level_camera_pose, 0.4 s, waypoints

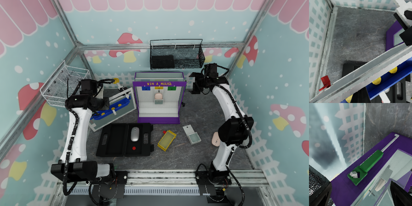R 241 600 641, -38 65 65, -2 70 -71, 89. L -290 582 449, -4 82 57, 100 -1 8, 0. Camera 881, 0 78 62, 100 1 0
R560650410462565565498570429089 L427646362496582557600499508000

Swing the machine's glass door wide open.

R560651410462566565498570428089 L424645365493582557599500512000
